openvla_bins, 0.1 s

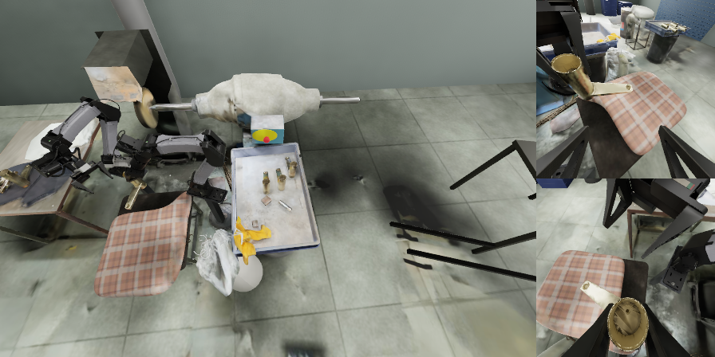R -623 -10 948, -69 54 48, -26 -81 53, 38. L -741 23 936, 75 64 16, -46 69 -56, 92. Camera 1027, 0 -53 -85

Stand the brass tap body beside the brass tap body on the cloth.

127 128 127 128 128 126 0 129 128 128 128 128 128 255
